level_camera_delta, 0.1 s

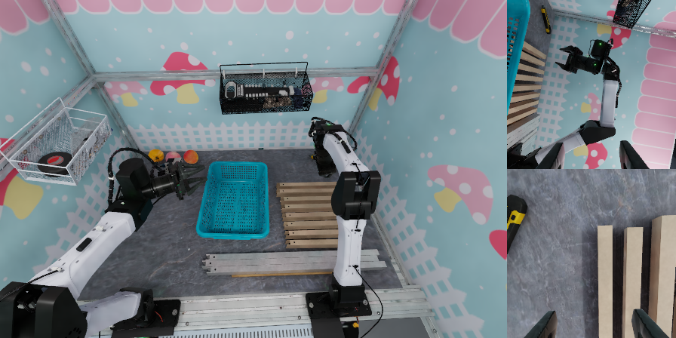R 317 666 572, 34 93 14, 3 14 -99, 60. L -158 493 407, 88 8 46, -1 -98 20, 44. Camera 795, 0 76 66, 100 -1 0

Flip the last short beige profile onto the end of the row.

R500504499499500500501 L500500500500500500501
